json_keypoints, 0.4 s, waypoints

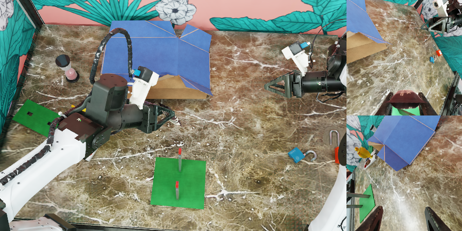R 451 -237 123, 17 86 -48, 60 -48 -64, 56. L 319 59 183, 40 -74 -55, -49 -67 55, 35. Camera -3 3 873, 41 5 -91, 6 -100 -2
{"right": {"points": [430.6, -340.1, 181.0, 428.6, -219.0, 147.0, 474.3, -255.4, 98.8]}, "left": {"points": [272.0, 147.5, 248.9, 305.9, 40.5, 198.5, 333.0, 77.5, 168.1]}}

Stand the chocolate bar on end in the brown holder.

{"right": {"points": [472.4, -386.1, 160.6, 497.4, -270.8, 116.9, 496.3, -318.0, 57.4]}, "left": {"points": [248.4, 176.3, 266.7, 301.3, 117.1, 174.6, 296.3, 152.8, 157.4]}}
